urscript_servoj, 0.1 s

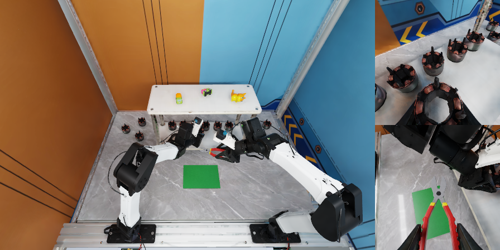R joints 23 79 67 -42 -37 -39, 277 -72 216, 20 73 -65, 96 -26 -1, 46. L joints -32 112 67 18 3 1, 460 2 119, 72 -52 -46, -58 -81 0, 49. Camera -133 65 874, 66 0 -76, 0 -100 0
servoj([0.4067, 1.3748, 1.1730, -0.7271, -0.6408, -0.6751]) # right
rq_move(132) # right
servoj([-0.5670, 1.9618, 1.1654, 0.3161, 0.0504, 0.0236]) # left
rq_move(123) # left

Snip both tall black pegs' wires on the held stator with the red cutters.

servoj([0.4084, 1.3727, 1.1697, -0.7256, -0.6402, -0.6715]) # right
rq_move(134) # right
servoj([-0.5748, 2.0675, 1.2016, 0.4003, -0.0049, -0.0017]) # left
rq_move(233) # left
